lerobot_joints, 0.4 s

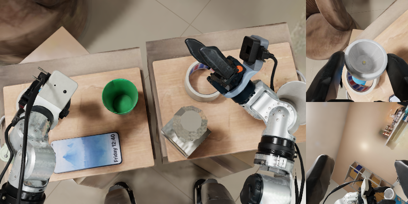R joints -38 -6 -35 31 51 59 50, 393 -84 279, 63 62 46, 54 8 -84, 75. L joints -39 49 -24 -4 -8 62 -31, 394 191 160, 73 -13 -68, -55 -70 -45, 47. Camera 150 31 920, 24 -4 -97, -15 -99 0
{"right_j1.pos": -37.9, "right_j2.pos": -6.1, "right_j3.pos": -35.3, "right_j4.pos": 30.7, "right_j5.pos": 50.8, "right_j6.pos": 58.8, "right_j7.pos": 50.0, "right_grip.pos": 99, "left_j1.pos": -39.3, "left_j2.pos": 49.4, "left_j3.pos": -24.1, "left_j4.pos": -3.9, "left_j5.pos": -7.6, "left_j6.pos": 61.9, "left_j7.pos": -31.0, "left_grip.pos": 63}

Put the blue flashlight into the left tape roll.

{"right_j1.pos": -37.9, "right_j2.pos": -6.1, "right_j3.pos": -35.3, "right_j4.pos": 30.7, "right_j5.pos": 50.8, "right_j6.pos": 58.8, "right_j7.pos": 50.0, "right_grip.pos": 100, "left_j1.pos": -41.1, "left_j2.pos": 49.7, "left_j3.pos": -28.1, "left_j4.pos": -6.6, "left_j5.pos": -3.9, "left_j6.pos": 66.8, "left_j7.pos": -27.8, "left_grip.pos": 4}
